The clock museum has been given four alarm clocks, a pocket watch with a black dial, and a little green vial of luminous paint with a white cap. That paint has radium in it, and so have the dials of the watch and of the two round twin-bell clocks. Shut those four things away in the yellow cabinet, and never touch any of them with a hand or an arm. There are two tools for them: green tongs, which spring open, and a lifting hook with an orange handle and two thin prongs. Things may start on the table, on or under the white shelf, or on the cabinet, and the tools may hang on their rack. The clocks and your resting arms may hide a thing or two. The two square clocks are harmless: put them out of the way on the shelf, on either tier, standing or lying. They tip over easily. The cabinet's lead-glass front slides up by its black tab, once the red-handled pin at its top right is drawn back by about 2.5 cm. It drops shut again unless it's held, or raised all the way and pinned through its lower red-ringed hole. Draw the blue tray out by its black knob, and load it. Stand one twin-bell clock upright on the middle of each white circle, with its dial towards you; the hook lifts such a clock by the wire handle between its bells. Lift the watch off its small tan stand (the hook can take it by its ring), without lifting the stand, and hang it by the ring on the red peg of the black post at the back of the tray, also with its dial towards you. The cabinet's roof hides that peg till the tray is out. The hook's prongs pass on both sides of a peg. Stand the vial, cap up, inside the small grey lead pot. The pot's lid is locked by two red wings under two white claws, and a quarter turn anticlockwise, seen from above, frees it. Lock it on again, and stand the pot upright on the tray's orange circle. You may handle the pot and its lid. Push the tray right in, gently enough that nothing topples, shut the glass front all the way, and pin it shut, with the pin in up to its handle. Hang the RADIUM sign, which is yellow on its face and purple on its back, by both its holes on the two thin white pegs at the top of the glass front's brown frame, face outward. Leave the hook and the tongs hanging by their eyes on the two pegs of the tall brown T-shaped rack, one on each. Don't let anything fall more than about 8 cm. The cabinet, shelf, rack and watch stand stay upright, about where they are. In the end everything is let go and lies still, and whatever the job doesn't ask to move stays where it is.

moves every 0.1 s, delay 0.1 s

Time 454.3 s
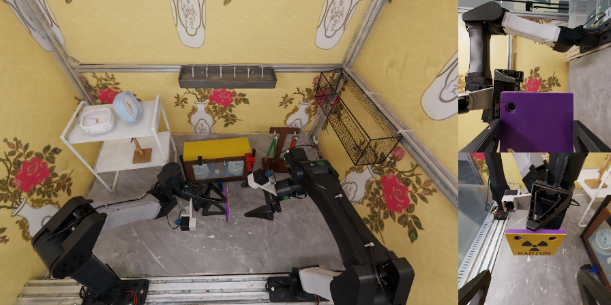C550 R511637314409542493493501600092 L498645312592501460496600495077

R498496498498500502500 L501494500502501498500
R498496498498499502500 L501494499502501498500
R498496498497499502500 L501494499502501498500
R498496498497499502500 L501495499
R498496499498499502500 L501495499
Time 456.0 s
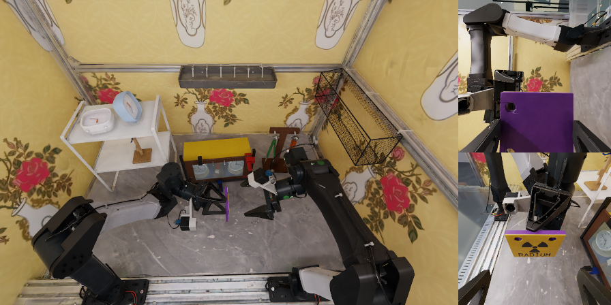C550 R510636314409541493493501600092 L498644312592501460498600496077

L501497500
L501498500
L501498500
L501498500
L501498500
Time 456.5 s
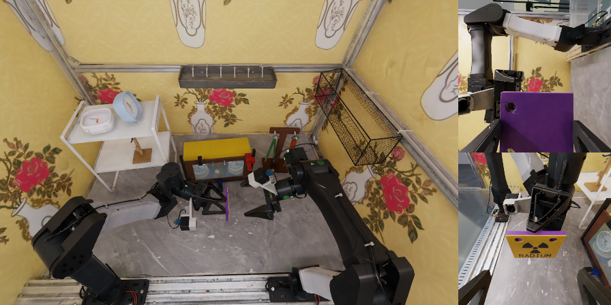C550 R510635314409540493493502600092 L498644312592501460498600496077

L501498500
L501498500
hold
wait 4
R492507510503502499500
R483513519507504499500
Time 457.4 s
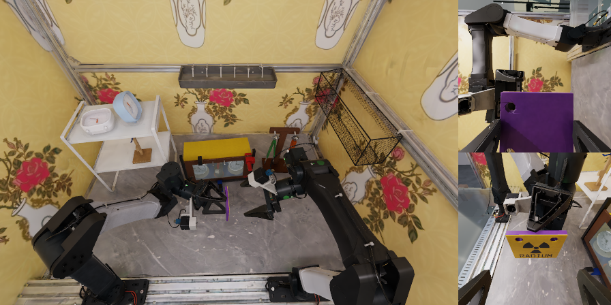C550 R510636314409540492493503600092 L498643312592500460498600497077

R476516517507504499500
R475513514508504500500
R477507512507504500500
R479504511507504500500
R483503509506504500500
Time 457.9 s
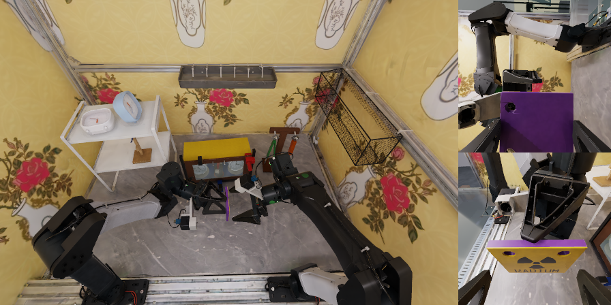C550 R501643313409539490492506600092 L498643312592500460498600497077

R486503506506503500500
R492500507506503500500
R496497509506503500500
R499495509505502500500
R499495508505501500500
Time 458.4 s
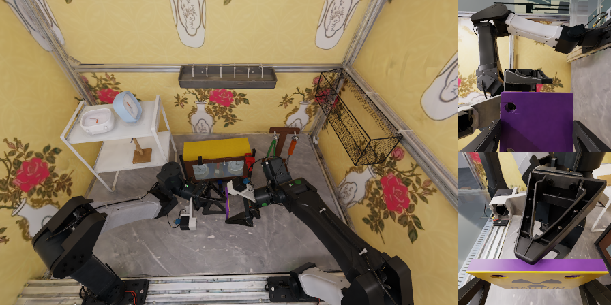C550 R497645313409539490492507599092 L498643312591500459498600497077

R500495508505501500500
R500495508505501500500
R500494507505501500500
R500494508505501500500
R500493508506501501500
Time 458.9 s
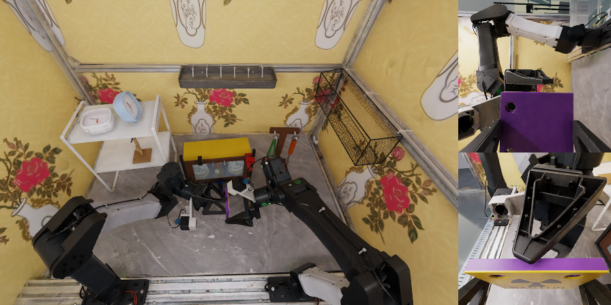C550 R497646313409539490492508599092 L498643312591500459498600497077

R500493508506501501500
R499493508506501501500
R499493508506501501500
R499493508506501501500
R499493508506501501500
R500493508506501501500
R500493508506501501500
R500493508506501501500
R499488509510501501500
R500484511513502501500
R500485510512502501500
R501489508510502500500
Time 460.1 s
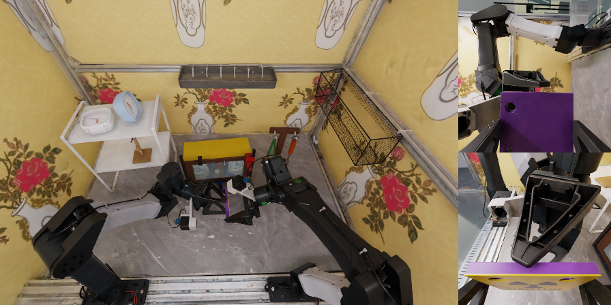C550 R496644313408539491492505600092 L498643312591500459498600497077

R501497504504501499500
R501503501499500499500
R501504501
R501503501
hold
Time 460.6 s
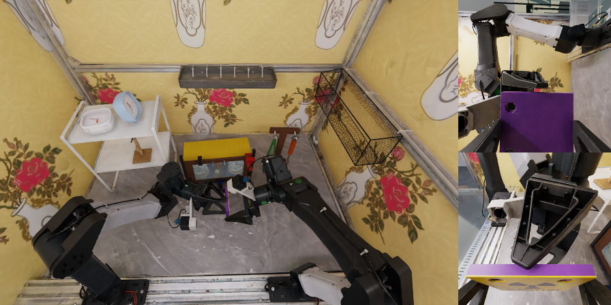C550 R496644314408539491492505600092 L498643312591500459498600497077

hold
hold
R500500501501500500495
R500500501501500500495
R500500501501500500490
R500500501501500500490
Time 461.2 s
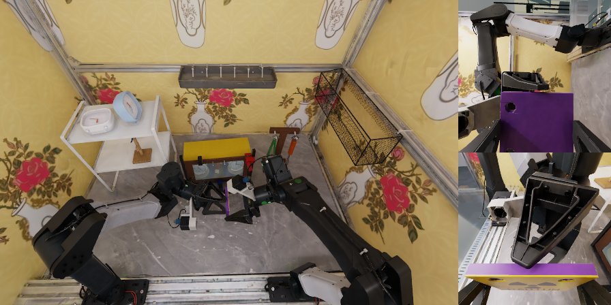C550 R496644314409539491492505600086 L498643312591500459498600497077

R500500501501500500490
R500500501501500500490
R500500501501500500495
R500500501501500500495
R500500501501500500495
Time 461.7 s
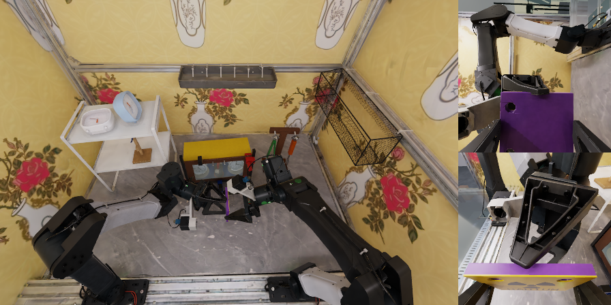C550 R496644314409539491492505600080 L498643312591500459498600497077

R500500501501500500505
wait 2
L500500500500500500515
L500500501500500500515
L500500500500500500511
hold
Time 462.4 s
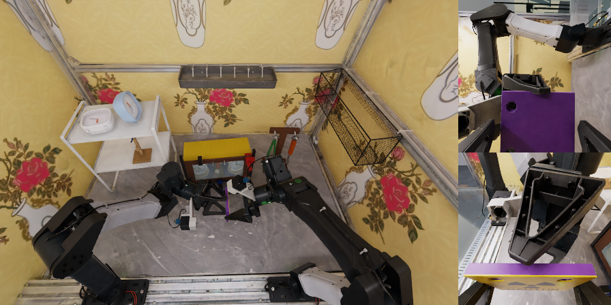C550 R496644314409539491492504600080 L498643312591500459498600497090

hold
L499501499
L486499496502504499500
L473497494504507498500
L462497501502505499500
L456499507500502500500
L464499505
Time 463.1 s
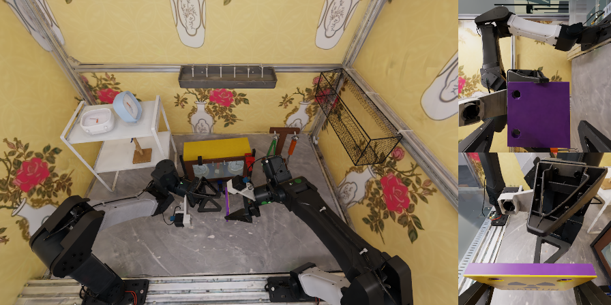C550 R496644314409539491492504600080 L492642315592500460500600499091

L474499501498502501500
L485499494498503501500
L491501491498503502500
L496503493497503502500
L498504497497502502500
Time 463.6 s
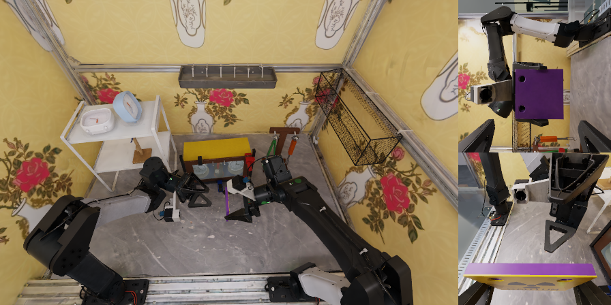C550 R496644314409539491492503600080 L485642318592500461500600500091

L498503498497501502500
L498502498
L498501497
L498500497
L498499497
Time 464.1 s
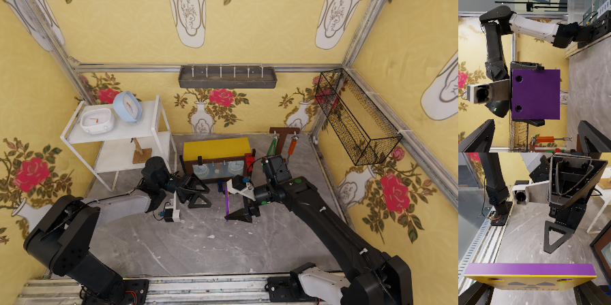C550 R496644314409539491492504600080 L485643318592500461499600498091

L498498497
L498497496
L497497496
L497497496
L498497496
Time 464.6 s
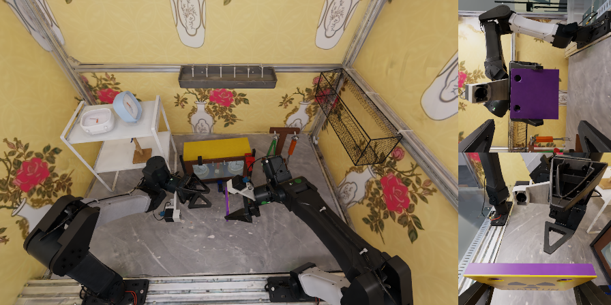C550 R496644314409539491492504600080 L485644319592500461498600497091

L498497496
L498497496
L497497496
R498496524504516500500 L497504494488494506500
R497493548509531501500 L497511493476487512500
R499497556508543502500 L493519487466481517500
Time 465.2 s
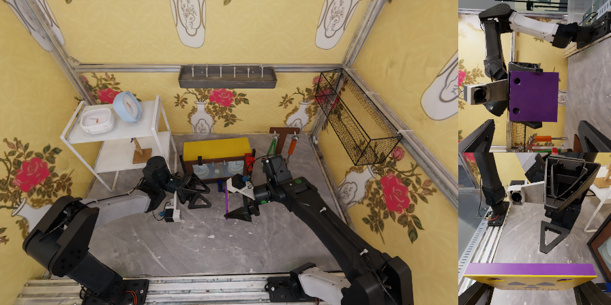C550 R496644317409540498499503600080 L485644318593501463497600493091

R501500557506548504500 L491525483461479520500
R502501554503551507500 L489529481458477521500
R504500555503552509500 L489531480457477521500
R506504555502553509500 L486532482456475521500
R507509555501553508500 L484532484456473521500
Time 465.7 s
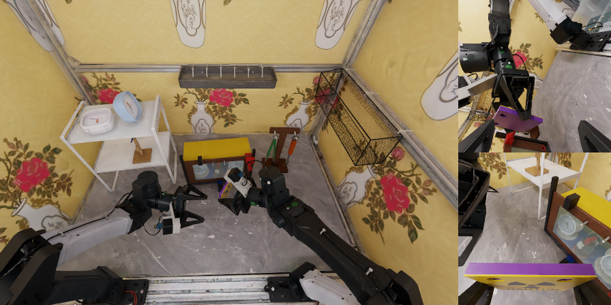C550 R496650332421541545549499587080 L481649311598511486484586452091

R507508554501553508500 L479531487457471520500
R508505551502553508500 L476530489458469519500
R508503546504552507500 L473522494460467517500
R508498544506550508500 L471515498463465515500
R503499540506544505500 L467510502465463513500
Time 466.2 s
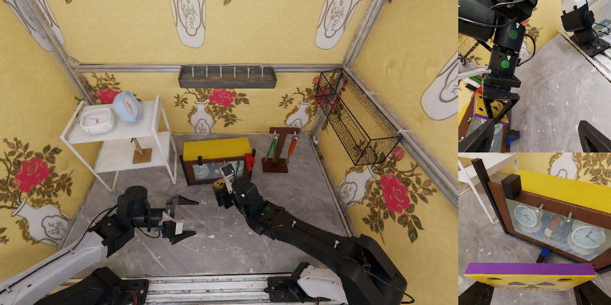C550 R494661346456546577587501549080 L474653306595530512493555417091

R501505534504538502500 L464506504467461512500
R499502525504529501500 L461501506469460511500
R500500517503521501500 L459500505471459511500
R504496509504514501500 L459504505470459512500
R505494506504509501500 L459508505469459513500
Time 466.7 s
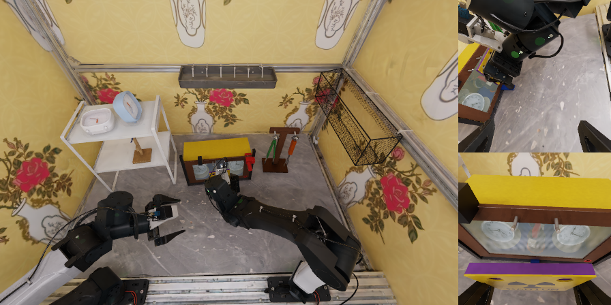C550 R491665357485545588599501517080 L462649308578549539530527408091

R505497502503505500500 L459507504470460513500
R503500499501502499500 L459502503472460512500
R503500499 L466497503476465509500
R503500499 L471492503481469507500
R503500500 L479493504486477504500
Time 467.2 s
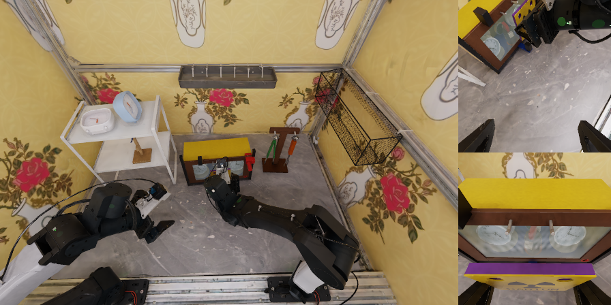C550 R492665357487544589599501514080 L450645311549572549566506425091

R502499500 L484495504490483503500
R502499500 L489499501494489501500
R502499499 L493500500497493501500
R502499500 L497500499499497499500
R502499500 L500499499
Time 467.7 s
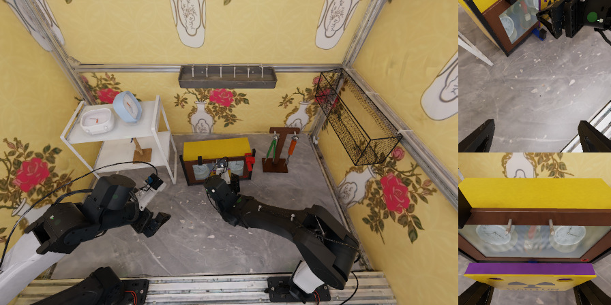C550 R492665357487544589599501514080 L447644312538579548577502436091

R502499500 L501498499
R502499499 L501498500
R502499499
R502499500
R502499500
R502499500 L501498500
R502499500 L501498500
R502499500
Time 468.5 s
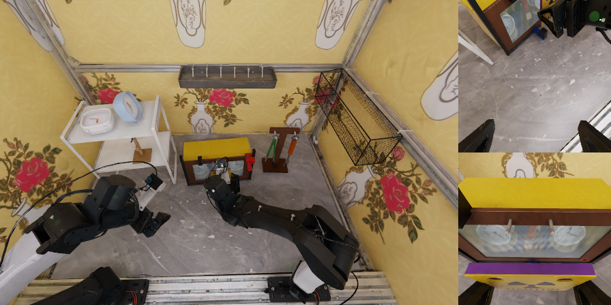C550 R492665357487544589599501514080 L446644312538579548578501437091

R502499500
R502499500
hold
hold
hold
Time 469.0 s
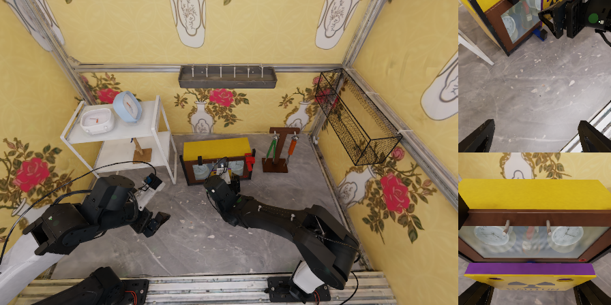C550 R492665357489544589599500512080 L446643312538578549578501438091

hold
hold
R493496507503498503500
R487491515505496506500
R487494520505497506500
R488498522504497504500
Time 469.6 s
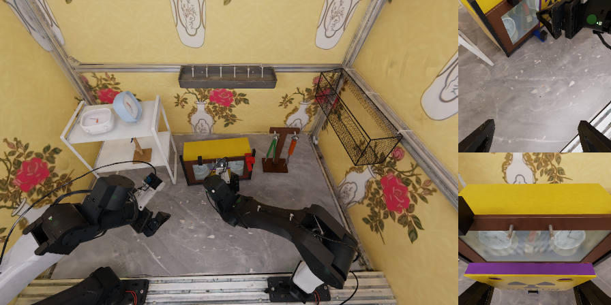C550 R491664358487541590599502513080 L447643312538578549578501438091

R493498521503498503500
R494495520503499503500
R494492515503498503500
R493491511502498503500
R496496505500498502500
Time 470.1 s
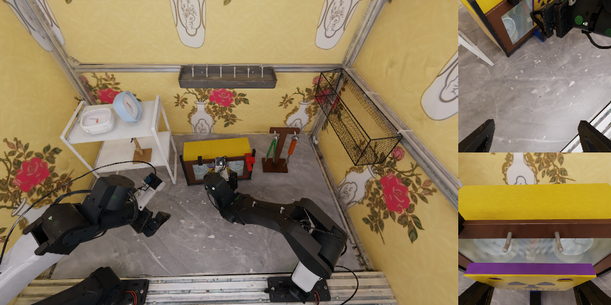C550 R490667363487539591599503513080 L447643312538578549578501438091

R499501502499499500500
R499501502
R500501502
R500501502
R499501502
R499501502
R499501502
R500501502
R500501502
R499501502
R499501502
R499501502
R499501502
R499501502
R500499504
R501497506498499499500
R501496506
R500496505
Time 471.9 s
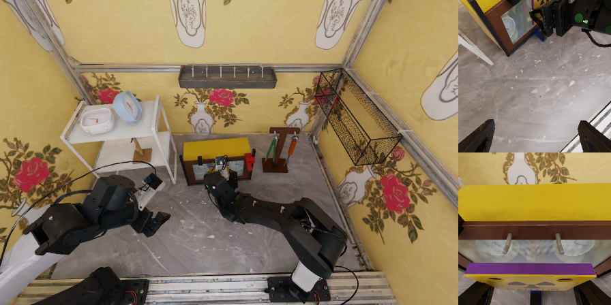C550 R490666363486540590599503514080 L446644312538578549578501438091

R500501500
R501504498
R501504498
R501504498
R501503498
R501503498
R501504498
R501503498
R501504498
R501504498
R501504498
R501504498
R501503498
R501503499
hold
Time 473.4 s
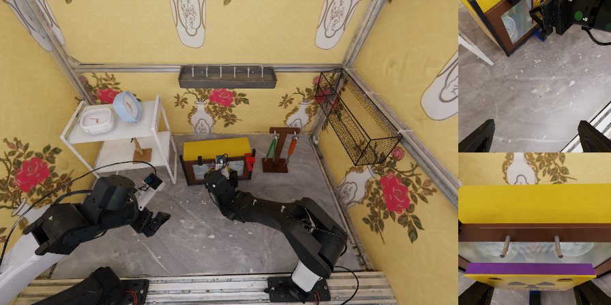C550 R490667364486541590599503514080 L446644312538578549578501438091

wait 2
R499501504
R498501509499499499500
R498500513
R497496515
R496492515
R496492514
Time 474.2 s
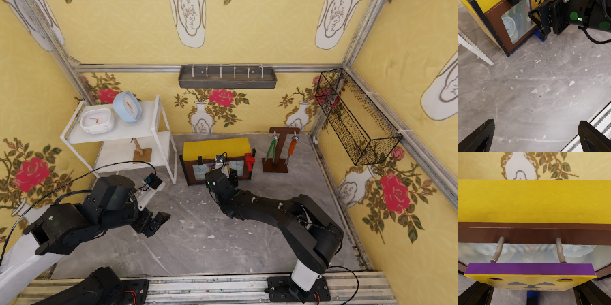C550 R490669366486543589599501515080 L446644312538578549578501438091

R495489517502500503500
R494486519504500504500
R495486517504501504500
R496485515504501504500
R498488512503501504500
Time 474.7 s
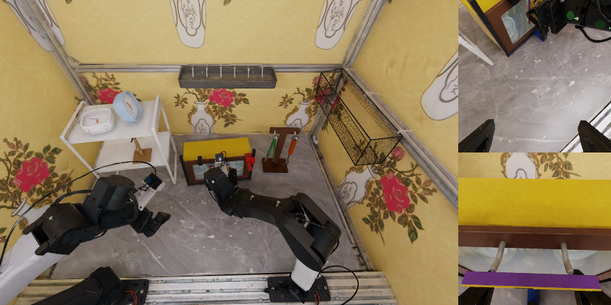C550 R489670367486544589599501515080 L446644312538578549578501438091

R500491509502502503500
R500491509502502503500
R500491509502502503500
R500491509502502503500
R500491509502502503500
R500491508502502503500
R500491508502502503500
R500491508502501503500
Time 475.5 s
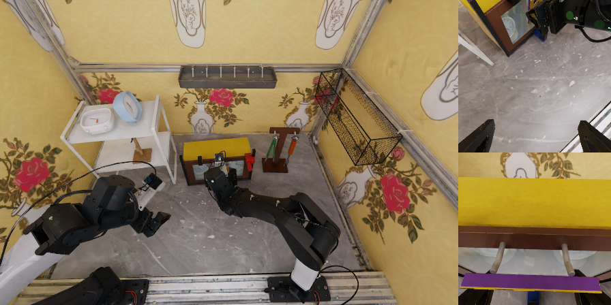C550 R489670367486544588599501515080 L446644312538578549578501438091

R500491508502501503500
R500491508502501503500
R500491508502501503500
R500491508502501503500
R500491508503502503500
R500491508503502503500
R500491499504502504490
R500490490505503506490
R502500481497500502490
R503510472488498497490
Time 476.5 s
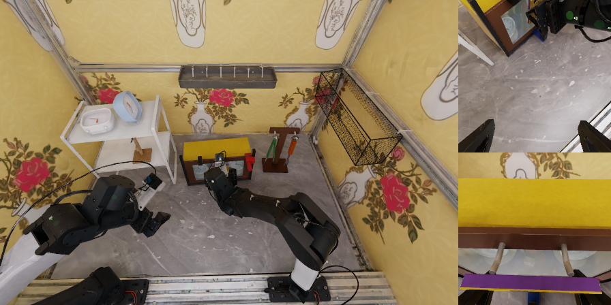C550 R490670367487544589599502514080 L446644312538578549578501438091

R505503473484498496490
R507495476482498497490
R502481485487499501490
R499472490491499503490
R500486495493499500490
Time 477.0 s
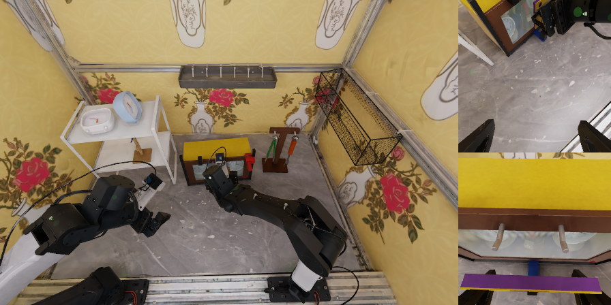C550 R490669362486557581599502515080 L446644312538578549578501438091

R502501499493499497490
R503508499494499496490
R502509500495499496490
R501508498496499497490
R501504497498499498490
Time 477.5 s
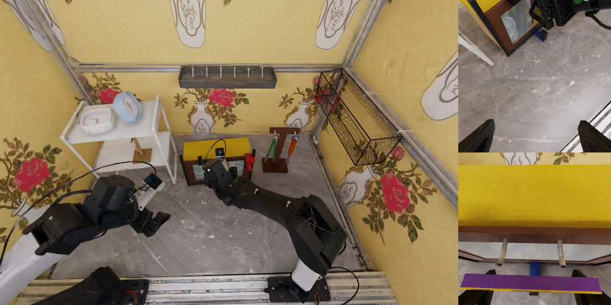C550 R490667364486560579599503515080 L446644312538578549578501438091

R501500496499500499490
R501498496500501500490
R501498496
R501498496
R501498497
R501498496
R501498497
R501498496
R501498497
R501498497
R501498497
R501498497
R501498497
R501498497
R501498497
R501498498
R501497498
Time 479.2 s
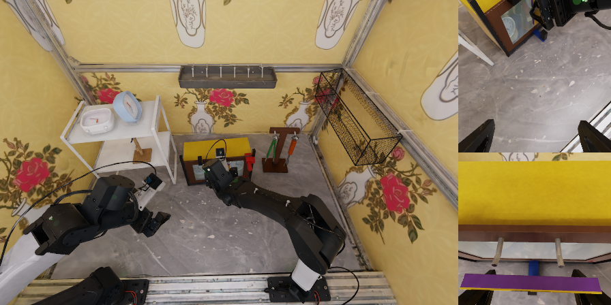C550 R491668364488561578599502514080 L446644312538578549578501438091

R500497498
R500497498
R497496500501498501490
R495496501502497501490
R495498500501497500490
R496499500500498499490
R496499500
R496499500
R496498500
R497497501501499501490
R497497501
R497497501
R497497501
R497497501
R497497501
R497497501
R497498501
R497498501
R497498500
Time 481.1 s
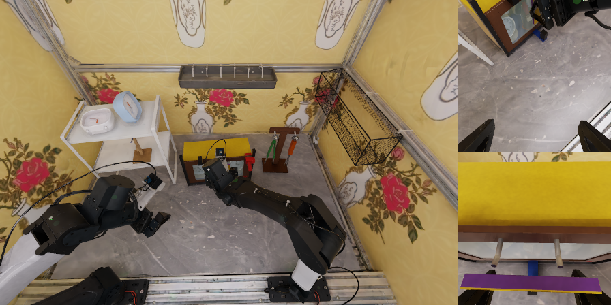C550 R491668364488561578599502514080 L446644312538578549578501438091

R498499500
R498499500
R498499500
R498499500
R498499500
R498499500
R498499500
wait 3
R497499500
R496499501500498499490
R496500501
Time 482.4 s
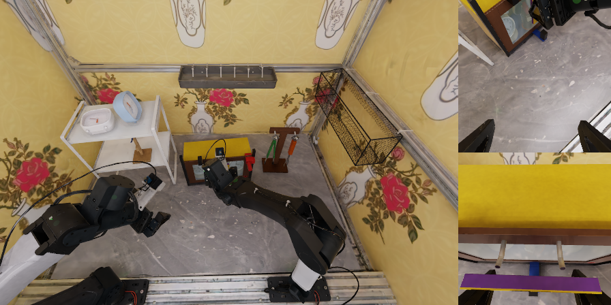C550 R490667364487560579599503515080 L446644312538578549578501438091

R498503501
R501505500499500499490
R503506499499501500490
R503505499
R503506499
R503506499
R503506499
R503506499
R503506499
R503506499
R503506499
R503506499
R503506499
R503506499
R502505499
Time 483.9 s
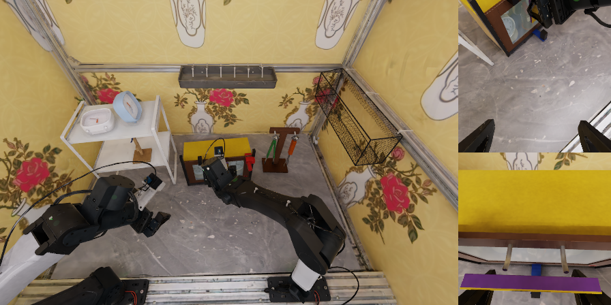C550 R489666364486560579599503516080 L446644312538578549578501438091

R501504499
R500502500
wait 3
R501503501499501499490
R502504501
R502504501
R502504501
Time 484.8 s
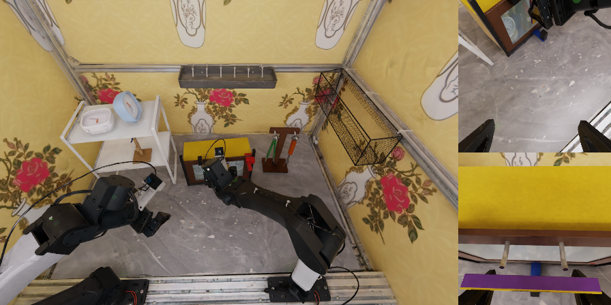C550 R489667364486560579599503515080 L446644312538578549578501438091

R501503501
R501502500
hold
hold
R501502501
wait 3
R501502502
R502502503499501498490
R500498505500500499490
R497494508502499501490
R498492507
R498493507
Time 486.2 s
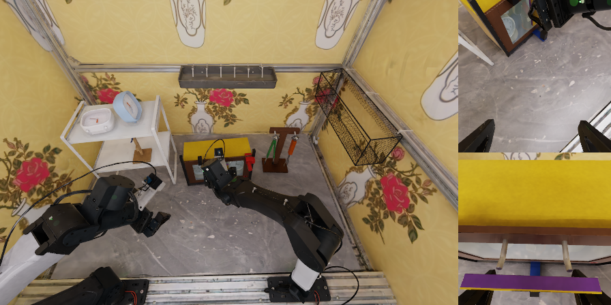C550 R489668364487562578599502515080 L446644312538578549578501438091

R499494505502500501490
R501495503501500501490
R501495503
R501495503
R501495503
R501495503
R500495503
R499495502
R498495501
R498495501
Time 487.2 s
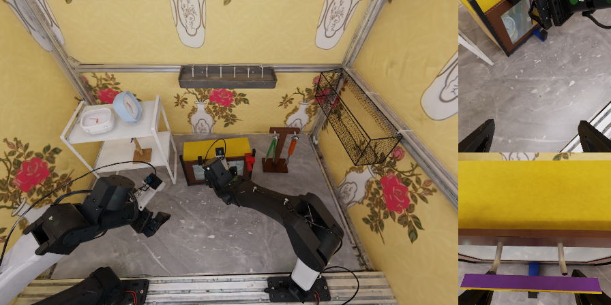C550 R490668365487562578599502514080 L446644312538578549578501438091

R498495501
R498495501
R498495501
R498495501
R499495501
R499496501
R499497501
R499497501
R499497501
R499497500
R500498500
R500497500
R500498500
R500498500
R500498500
R500498500
R500498500
R500494498502501501490
R501490496504501501490
R502492494503501500490
R505495492501501498490
R506499492
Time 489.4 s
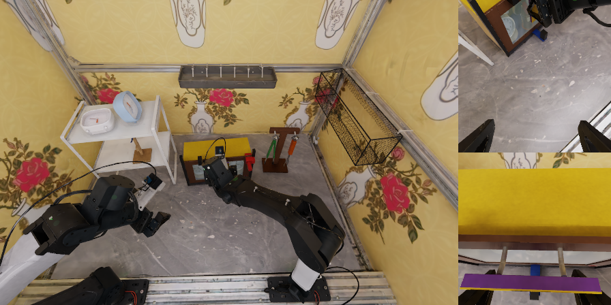C550 R490666365486560579599504515080 L446644312538578549578501438091

R505502492
R503506495499501498490
R501509498498500498490
R501508498
R501508497
R500508497
R500508497
R499508496
R500508497
R500508497
R500508497
R500508496
R499508497
R500508497
R500508497
R500508497
R500507498498500498490
R500505499497500497490
R498509497497499498490
R495513494498498498490
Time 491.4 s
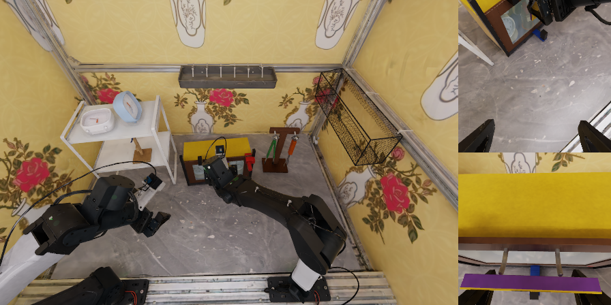C550 R490665365486559579599504514080 L446644312538578549578501438091

R496517492498498498490
R498518493497499497490
R499518493497499497490
R499516494498499497490
R501512497498500498490
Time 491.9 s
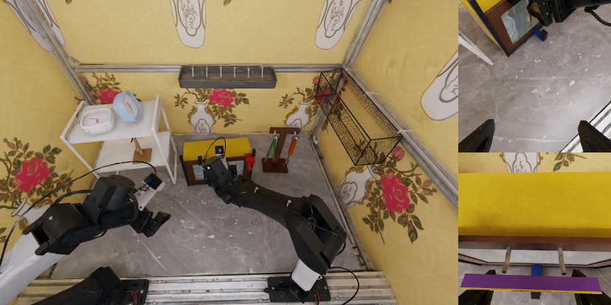C550 R489665365486559579599504515080 L446644312538578549578501438091

R503508499
R503507499
R502508498
R501507498
R501508498
R501507498
R501507498
R501507498
R501507498
R501507498
R501508498
R501507498
R501507498
R501507498
R501506498
R501506498
R501506498
R501506498
R501506498
R501506499
R501505499
R501504499
R501503499
R501503499
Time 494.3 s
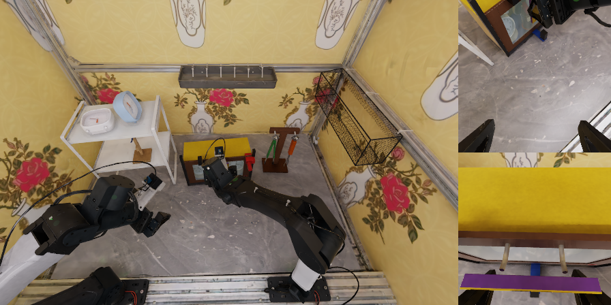C550 R489666365486560578599503515080 L446644312538578549578501438091

R501503499
R501503499
R501503499
R501503499
R500502499
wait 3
R500500502
R500500505500501500490
R500500505
R499498506501500499490
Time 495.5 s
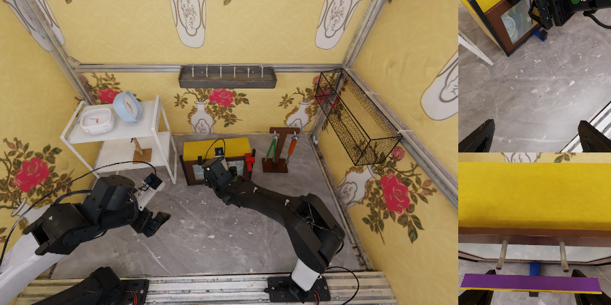C550 R490668364487561578599502515080 L446644312538578549578501438091

R500494506
R500492506
R500491505502501502490
R500491504502502503490
R500491504502502503490
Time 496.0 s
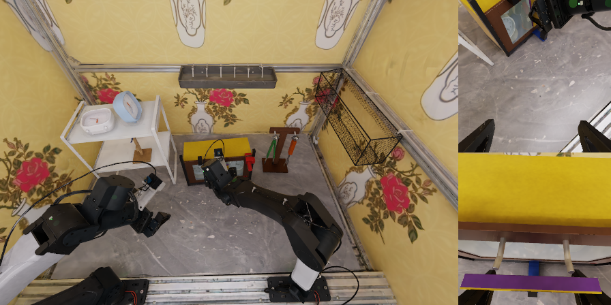C550 R490669364487562577599500516080 L446644312538578549578501438091

R500491504502501503490
R500491504502501503490
R500491504502501503490
R500491504502501503490
R500491504502502503490
R500491504502502503490
R500491504502501503490
R500491504502501502490
R500491504502501503490
R500491504502501502490
R500491504502501502490
R500491504502502502490
R500491500503502503490
R501491496504502503490
R501487496504502503490
R502481498504503503490
R499474501505503504490
R499473501505502504490
R498474501505502504490
